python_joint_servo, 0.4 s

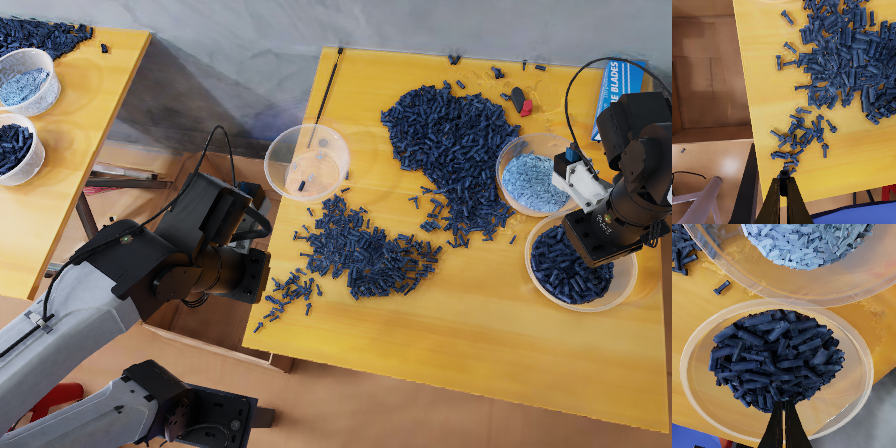R joints 13 104 79 -66 0 -18, 316 -229 80, -2 -1 -100, 52 -85 0, 4. L joints -22 62 42 -53 2 -17, 202 214 91, 27 -15 -95, -10 -99 13, 6. Camera 49 -3 720, 36 18 -92, 20 -97 -11
right.servo_j([0.222, 1.812, 1.370, -1.154, 0.009, -0.322])
right.gripper.move(0.004)
left.servo_j([-0.376, 1.079, 0.735, -0.918, 0.038, -0.295])
left.gripper.move(0.006)

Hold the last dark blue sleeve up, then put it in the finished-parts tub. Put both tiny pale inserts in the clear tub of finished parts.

right.servo_j([0.204, 1.811, 1.334, -1.112, -0.001, -0.242])
right.gripper.move(0.000)
left.servo_j([-0.328, 1.028, 0.668, -0.851, 0.114, -0.095])
left.gripper.move(0.003)
